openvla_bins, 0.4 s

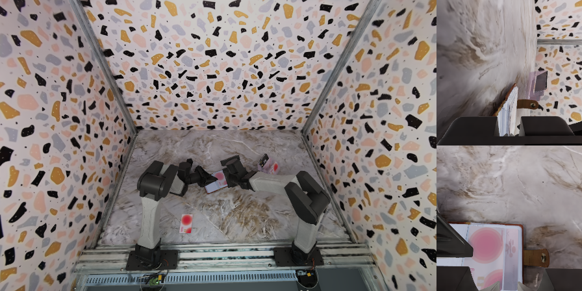R 63 196 967, -31 2 95, 90 -31 30, 23. L -14 187 978, 83 -12 55, 31 -72 -62, 2. Camera 883, 3 -66 -75

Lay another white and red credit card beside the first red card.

127 128 128 128 128 128 83 127 129 126 127 129 129 0
